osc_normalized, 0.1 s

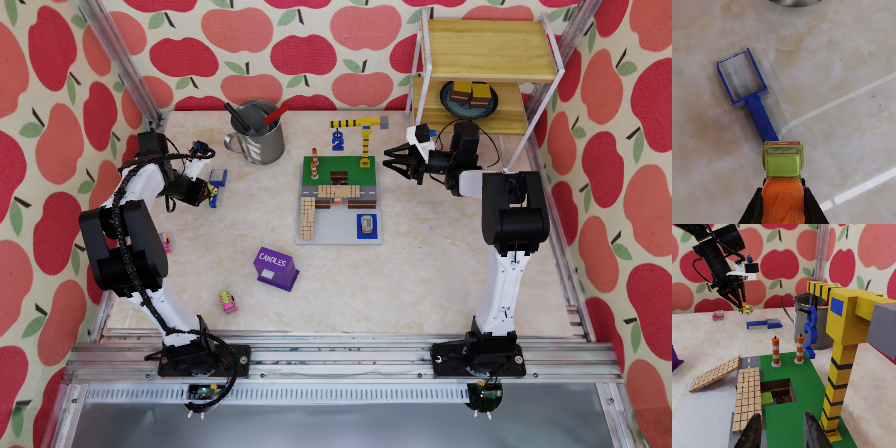R 456 -122 159, 18 98 -8, 98 -18 0, 28. L 404 352 93, 41 -22 -89, -43 -90 3, 24. Camera -177 -2 968, 48 1 -87, 0 -100 -1

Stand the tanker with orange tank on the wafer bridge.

[0.000, 0.000, 0.000, 0.000, 0.000, 0.000, 0.40, 0.011, -0.084, 0.041, 0.003, -0.005, -0.073, 0.72]
